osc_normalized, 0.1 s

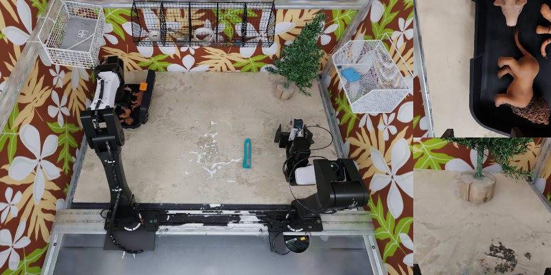R 355 -325 112, 96 -18 -22, -16 -98 10, 91. L 469 419 109, 11 32 -94, -1 -95 -32, 38. Camera -170 25 980, 48 0 -88, 0 -100 0

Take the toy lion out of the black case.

[0.000, 0.000, 0.000, 0.000, 0.000, 0.000, -1.00, -0.001, 0.002, 0.000, 0.000, 0.000, 0.000, 0.17]
